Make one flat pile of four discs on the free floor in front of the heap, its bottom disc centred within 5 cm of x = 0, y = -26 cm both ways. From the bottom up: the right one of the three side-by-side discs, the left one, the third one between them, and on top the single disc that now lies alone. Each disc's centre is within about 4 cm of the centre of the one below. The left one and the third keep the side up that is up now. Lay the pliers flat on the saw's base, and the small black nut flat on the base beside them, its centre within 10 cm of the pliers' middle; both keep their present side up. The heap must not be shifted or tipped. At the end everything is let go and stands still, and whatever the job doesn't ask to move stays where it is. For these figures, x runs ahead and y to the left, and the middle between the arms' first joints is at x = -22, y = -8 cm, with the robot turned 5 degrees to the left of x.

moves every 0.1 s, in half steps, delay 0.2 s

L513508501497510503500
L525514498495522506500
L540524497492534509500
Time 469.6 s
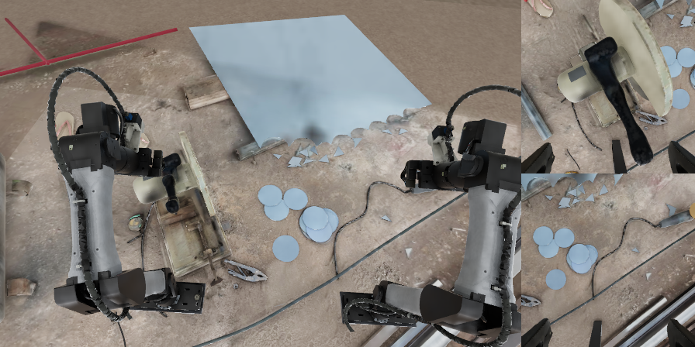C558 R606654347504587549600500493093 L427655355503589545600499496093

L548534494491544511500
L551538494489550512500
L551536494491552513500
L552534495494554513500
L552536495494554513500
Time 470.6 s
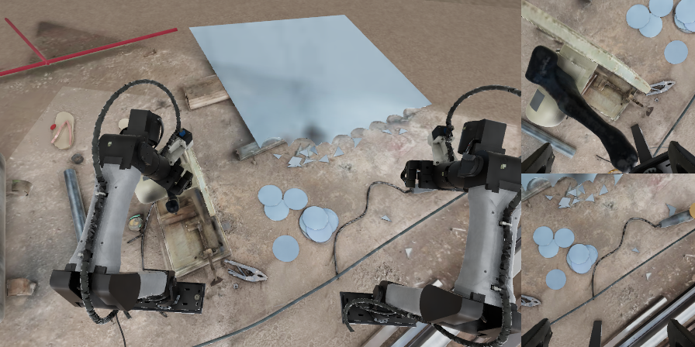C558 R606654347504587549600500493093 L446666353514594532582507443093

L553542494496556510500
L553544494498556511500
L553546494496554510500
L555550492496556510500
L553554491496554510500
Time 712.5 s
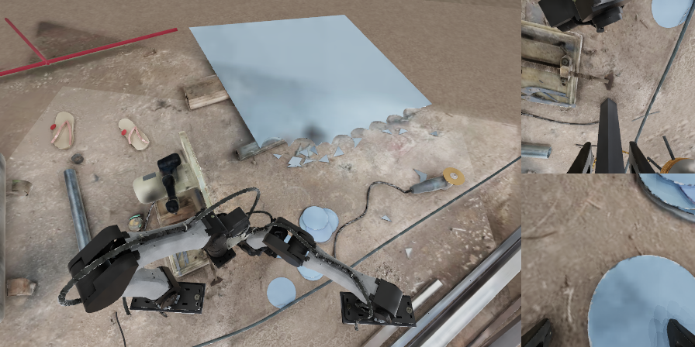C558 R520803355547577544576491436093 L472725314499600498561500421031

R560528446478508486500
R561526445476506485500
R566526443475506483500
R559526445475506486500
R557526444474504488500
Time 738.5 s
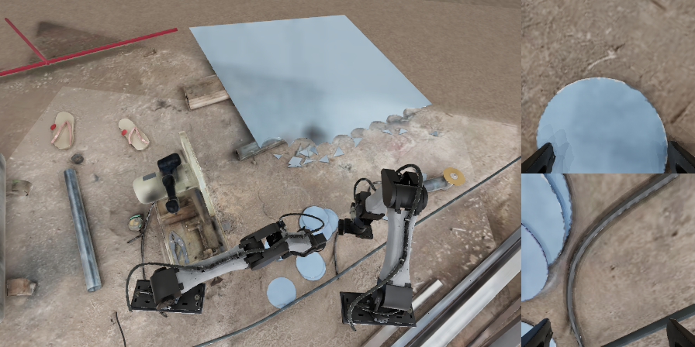C558 R601791355499600498599501486093 L526803348465587535585514550092

L451530468484500512500
L452530466483500514500
L452530466483500514500
L452530466483500514500
L452530466483500514500
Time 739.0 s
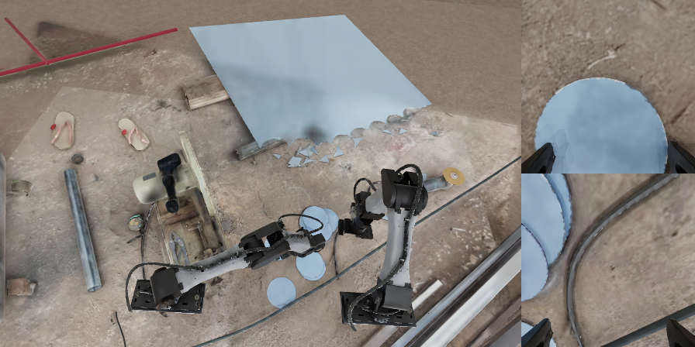C558 R601791355499600498599501486093 L526803348467587535586512550092

L452530466483500514500
L451530468483500514500
L451530468483500514500
L464530474484500512500
L475530480485500511500
L482530484484498510500
L483530483486498507500
L476532479488498505500
L470534476486498504500
L464536474486498504500
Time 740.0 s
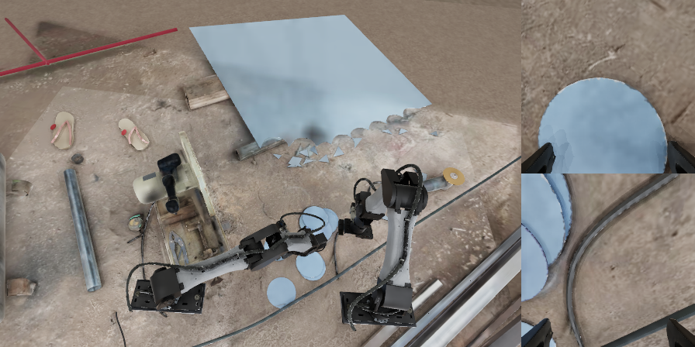C558 R601791355499600498599501486093 L526802348463587534585517550092

L463536473486498504500
L457534470486498507500
L452534466485498508500
L452534466484498510500
L452532466482498511500
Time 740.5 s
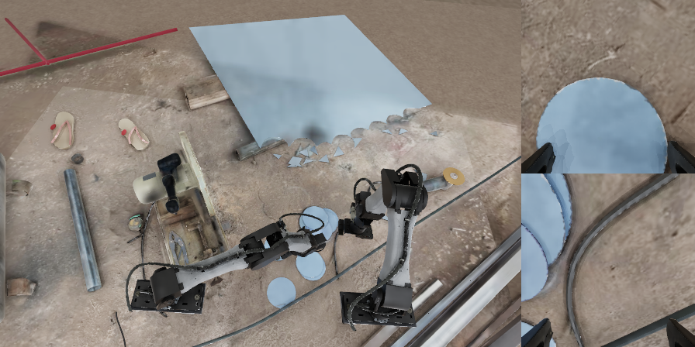C558 R601791355499600498599501486093 L526803348465587535585514550092

L452532466484498512500
L452532466484498512500
L452532466484498512500
L452532466483498514500
L452532466483498514500
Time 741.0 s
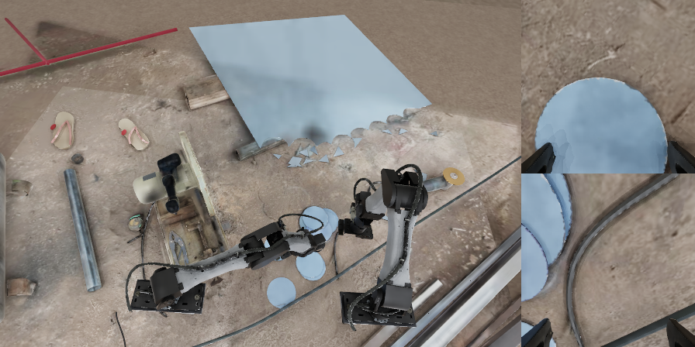C558 R601791355499600498599501486093 L526803348466587535585513550092

L452532466483498514500
L452532466483498514500
L464530474482500511500
L476530479484502510500
L483530483485504508500
L483530483486504507500
L476532479488502505500
L470534476488502505500
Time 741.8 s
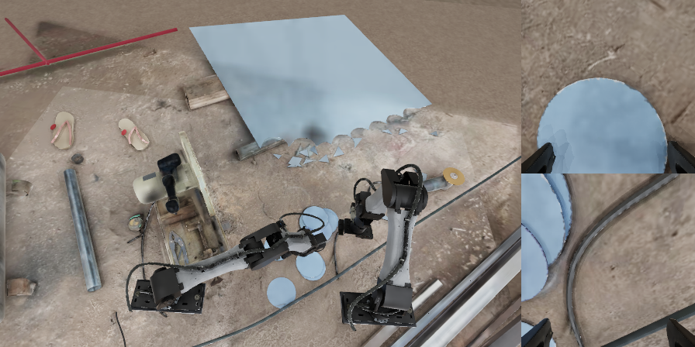C558 R601791355499600498599501486093 L526802348464587534585516550092

L466534473486502507500
L461536471486500507500
L458534469485500508500
L452532466484500510500
L452532466484500510500
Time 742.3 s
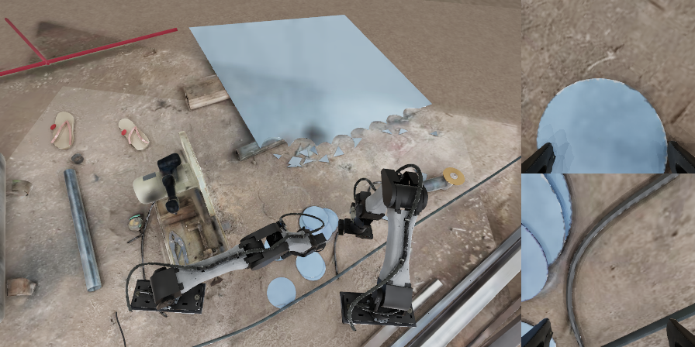C558 R601791355499600498599501486093 L526802348465587535586515549092

L452532466482502511500
L452530466483502514500
L452530466483500514500
L452530466483500514500
L452530466483500514500
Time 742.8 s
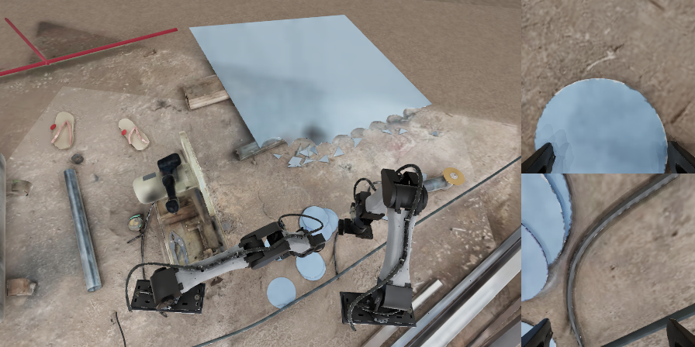C558 R601791355499600498599501486093 L526803348467587536586513549092

L452530466483500514500
L452530466483500514500
L452530466483500514500
L466530473484502512500
L474530478484504510500
L483530483484504510500
L483530483485504508500
L476532479486502507500
L471534475488502505500
L466536473486502507500
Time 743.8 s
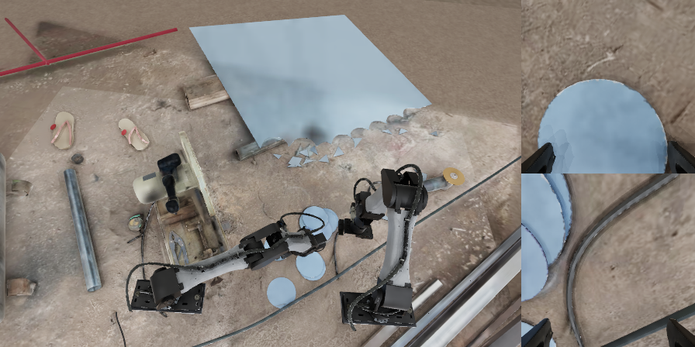C558 R601791355499600498599501486093 L526802348464587535586516548092

L463536470485502505500
L457534467483500507500
L454532465485500508500
L452532466482500511500
L454532465482500511500
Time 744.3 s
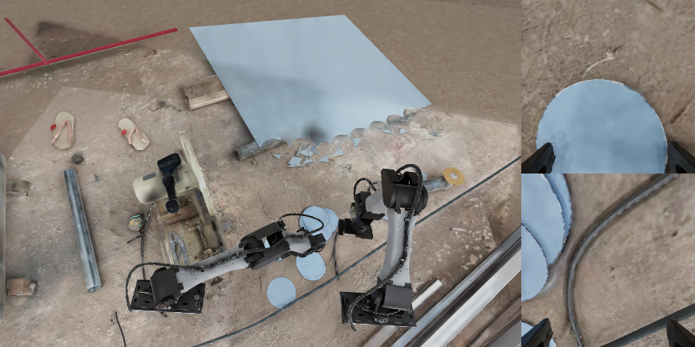C558 R601791355499600498599501486093 L526803348466587536586514548092

L454530465481502513500
L452530466481500513500
L454530465481500513500
L452530466481500515500
L454530465481502515500
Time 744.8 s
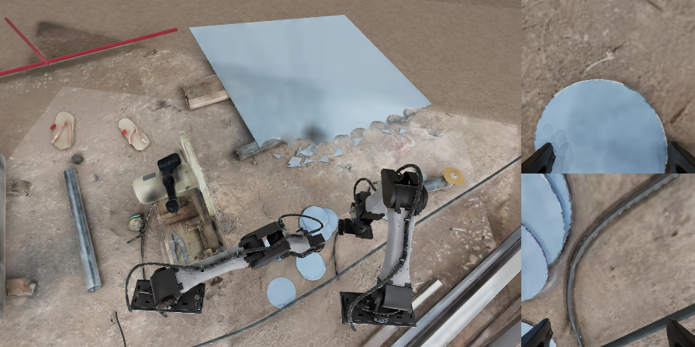C558 R601791355499600498599501486093 L526803348467587537587512548092

L454530465481502515500
L452530466481500515500
L466530473481500513500
L476530476482500511500
L485530481484500510500
L483530480485500505500
L477532477486500504500
L471536475486500504500
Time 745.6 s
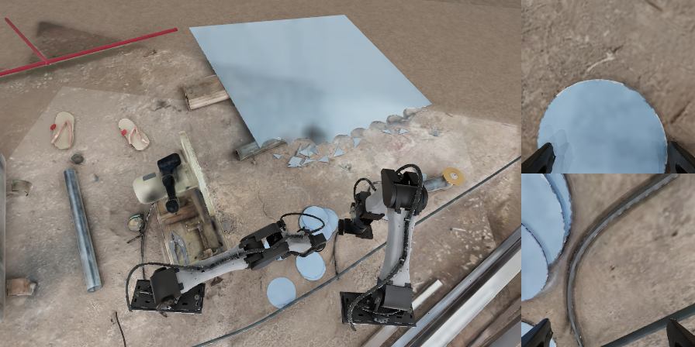C558 R601791355499600498599501486093 L526802348464586535586516548092

L466536473486500504500
L463536470485500505500
L458534469485500505500
L454532465484500510500
L454532465484500510500
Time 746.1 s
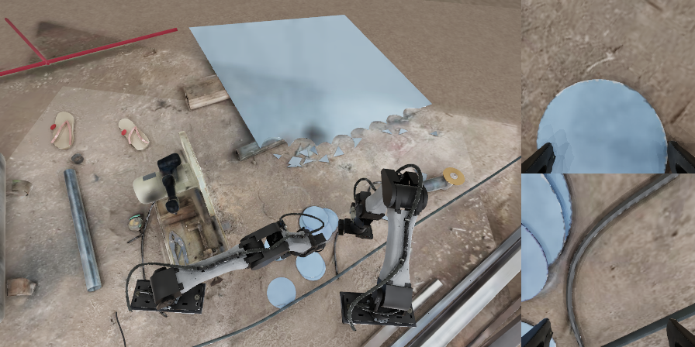C558 R601791355499600498599501486093 L526802348465587536586515548092

L454532465482500511500
L454532465481500513500
L454530465481500513500
L454530465481500513500
L454530465481500513500
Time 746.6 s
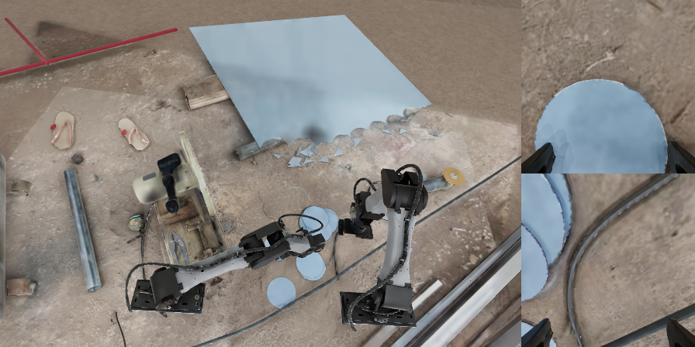C558 R601791355499600498599501486093 L526803348467587536587513548092

L454530465483500514500
L454530465483500514500
L454530465483500514500
L466530473482498511500
L474530478484498510500
L485530481484496510500
L485530481486496507500
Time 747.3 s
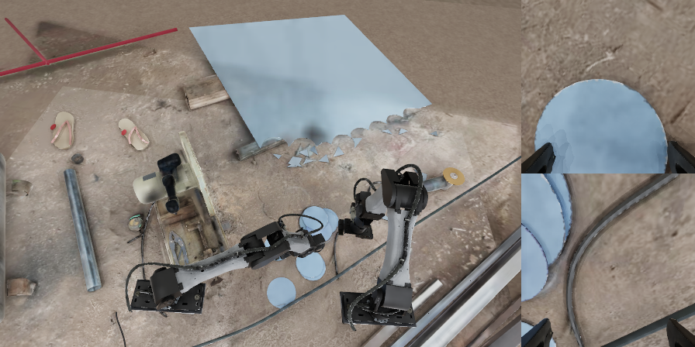C558 R601791355499600498599501486093 L526803348466587536587513548092

L477532477486496504500
L467534474486498504500
L464536471486498504500
L460536470485498505500
L455534466485498508500
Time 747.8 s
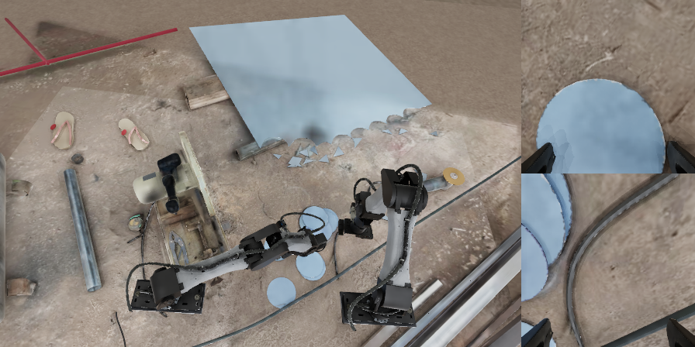C558 R601791355499600498599501486093 L526802348464587535586516549092

L449532464484498510500
L449532464484498510500
L451532465482498511500
L452532466481498513500
L452530466483498514500
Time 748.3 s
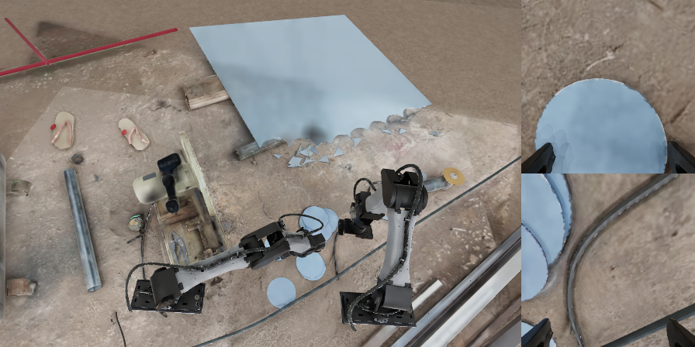C558 R601791355499600498599501486093 L526803348467587536586513549092

L452530466483498514500
L452530466483498514500
L452530466483498514500
L452530466483498514500
L452530466483498514500
L466530473482496511500
L476530479484496510500
L483530483485494508500
L483532483488494505500
L476534479487496502500
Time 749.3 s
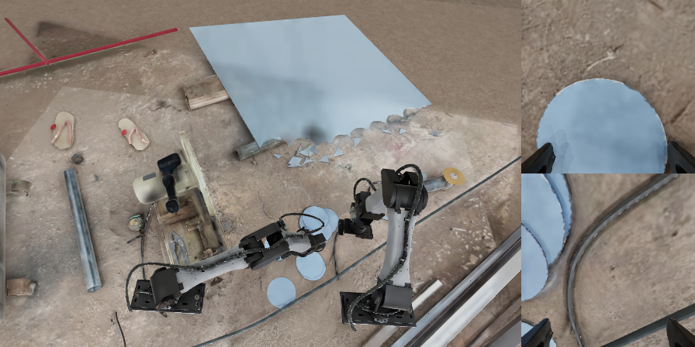C558 R601791355499600498599501486093 L526802348464587535586516549092

L470536476487496502500
L466536473487496502500
L461536471486496504500
L458536469486496507500
L452534466485496508500
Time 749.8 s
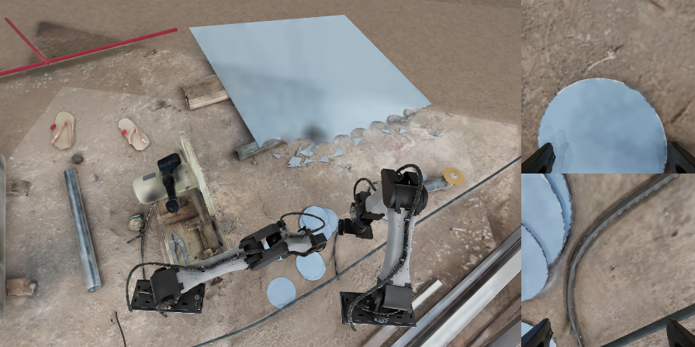C558 R601791355499600498599501486093 L526802348464587534585516549092

L451532465484496510500
L454532468485498508500
L452532466482498511500
L452532466482498511500
L452530466483498514500
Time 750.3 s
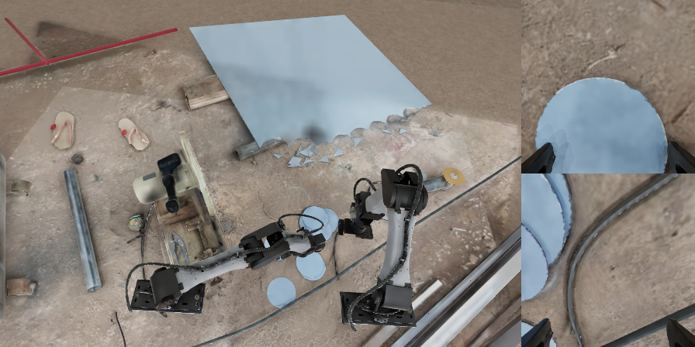C558 R601791355499600498599501486093 L526803348466587535586513550092

L452530466483498514500
L452530466483498514500
L452530466483498514500
L452530466483498514500
L464530474482496511500
L476530479484494510500
L483530483485494508500
L482532484488494505500
L475534480487494502500
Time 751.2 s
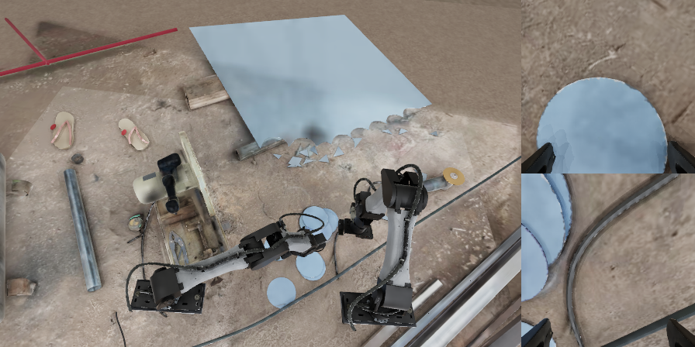C558 R601791355499600498599501486093 L526802348464587534585516550092

L470536476487496502500
L466536475487496502500
L463536473486496504500
L457536470486496507500
L452534466485496508500
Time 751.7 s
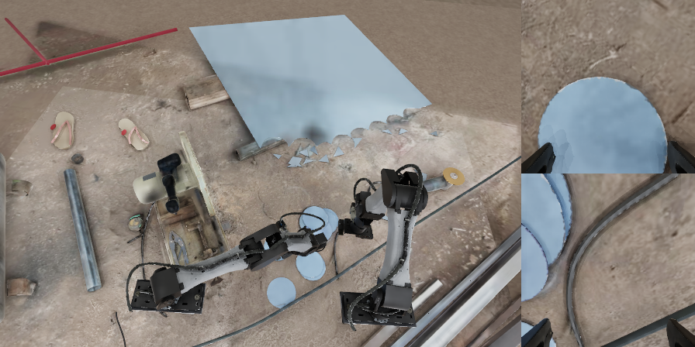C558 R601791355499600498599501486093 L526802348463587533585516551092

L452534466485496508500
L453532469484496510500
L454532468484496510500
L454532468484496512500
L454532468484496512500
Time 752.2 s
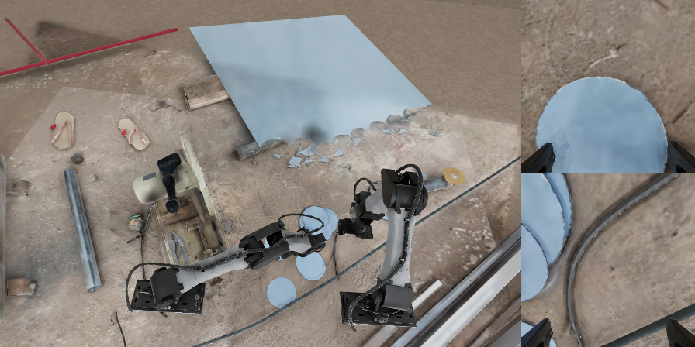C558 R601791355499600498599501486093 L526803348465587534585514551092

L453532469484496512500
L453532469484496512500
L453530469484496512500
L453532469484496512500
L476518485491498508500
L498506499497500503500
L507502504500500500500
L509494505
L513484506
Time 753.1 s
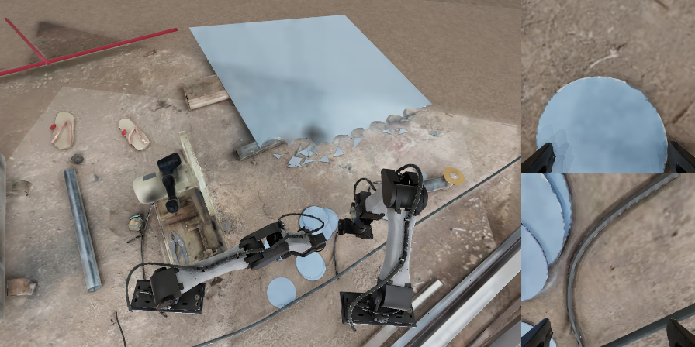C558 R601791355499600498599501486093 L526803348465587534585514551092

R470502501499494502460 L512464508
R441504501497486503460 L512446508
R442504500497488503476 L509448505
R432506499495486503500 L506450508507506501460
R428508498493486505500 L503458508514514502460
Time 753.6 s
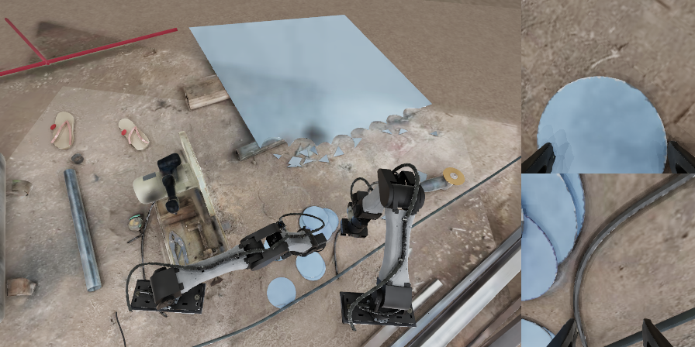C558 R597791355499600498599501490053 L525802347463587533584516551092

R419510498493484505500 L499466510521520503460
R407512493492482506500 L505468515527524500479
R404516485492482506500 L515466519531526495489
R408518481489484506500 L521462521533528492500
R440522474489492504500 L533462526527520487500
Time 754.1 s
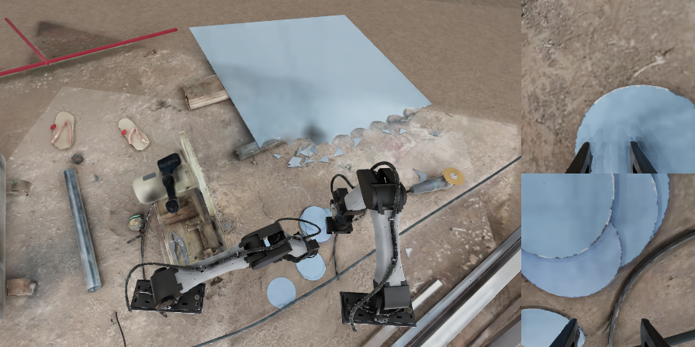C558 R581790358498600498600502504051 L515802344457582538586524545033

R440522474490492502500 L530462526529518485500
R436522473492490503500 L526462522529518485500
R422522477493486502500 L512464516530522487500
R438520480493488502500 L527462518526518485500
R436520479495490503500 L530462518529516482500
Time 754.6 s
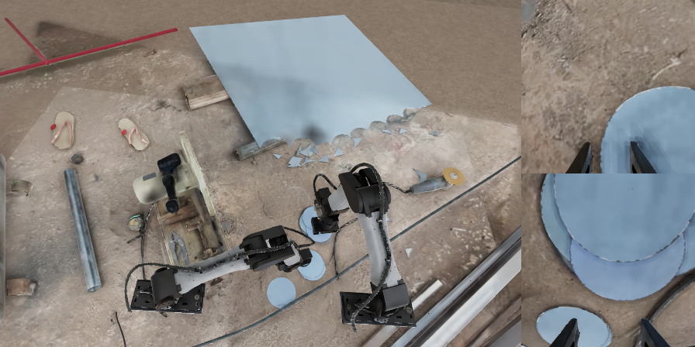C558 R567790358496600497599504514051 L509802343460576552591523536032

R438520477495490503500 L528460519528516480500
R435522477496490502500 L519460514528516480500
R447522478494490500500 L530460518524514481500
R455520479494492500500 L540458519524512479500
R467520480494496500500 L541454520524512476500
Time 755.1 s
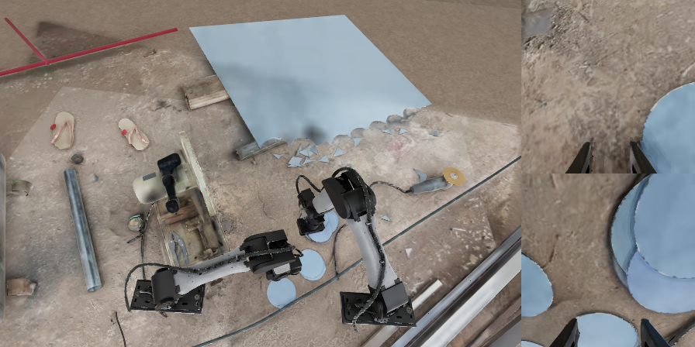C558 R552790358495600499597506525051 L501802340466571562594521528032

R470522479494496500500 L534452516524512479500
R473522479 L534456516523510480500
R474522478496496499500 L541460517521508479500
R486520480 L541458517518508479500
R496520480 L537456516518506479500
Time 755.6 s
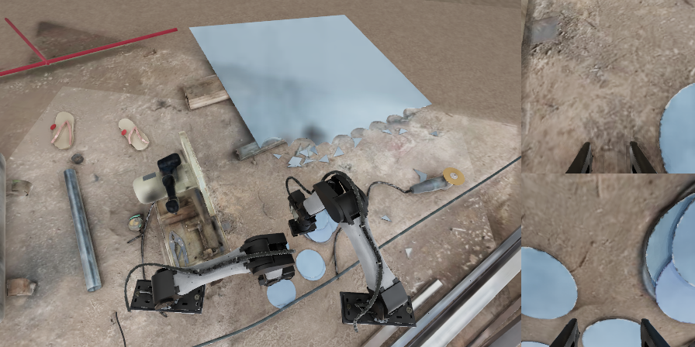C558 R545790358494600499595506530051 L498801339472568568596516523032

R503522484 L537456516517506480500
R503520487 L535458515519506482500
R502520486 L536458513517506480500
R503518487 L538460514516506482500
R499510492 L542460516514504483500
